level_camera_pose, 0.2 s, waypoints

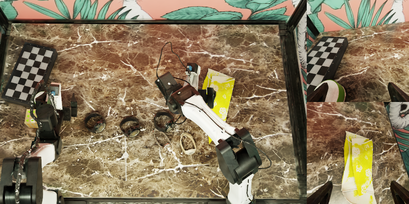R 165 1245 514, 50 70 51, 87 -43 -25, 92. L -332 1280 520, -1 41 91, 99 11 -4, 92. Camera 1383, 0 93 36, 100 0 0
R541811379550570551587457475092 L417820380499541591599511496092

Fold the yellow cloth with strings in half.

done
